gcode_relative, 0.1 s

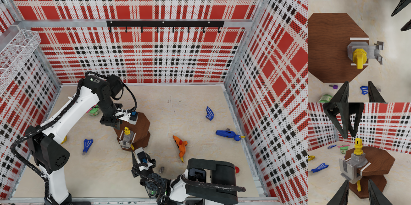R 199 8 153, 90 44 0, 44 -90 1, 31. L 300 86 206, -6 -22 -97, -97 23 1, 28. Camera -124 -61 876, 64 -1 -77, -1 -100 1

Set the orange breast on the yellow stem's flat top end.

T1 G91 G1 X0.0 Y0.0 Z0.0 A0.0 B0.0 C0.0 S30.5
T2 G91 G1 X0.5 Y0.5 Z0.0 A0.0 B0.0 C0.0 S28.4
